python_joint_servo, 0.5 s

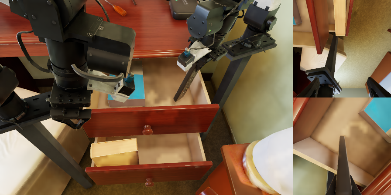R joints 104 87 44 -39 8 -5, -39 -143 436, 10 16 -98, 94 30 14, 17. L joints -122 87 61 -75 3 -18, -119 230 509, 6 18 -98, -97 25 -1, 81. Camera -391 180 842, 57 -24 -79, -39 -92 0
right.servo_j([1.811, 1.524, 0.766, -0.680, 0.140, -0.087])
right.gripper.move(0.017)
left.servo_j([-2.138, 1.511, 1.063, -1.309, 0.055, -0.309])
left.gripper.move(0.081)

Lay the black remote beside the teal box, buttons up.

right.servo_j([1.812, 1.521, 0.802, -0.681, 0.139, -0.066])
right.gripper.move(0.000)
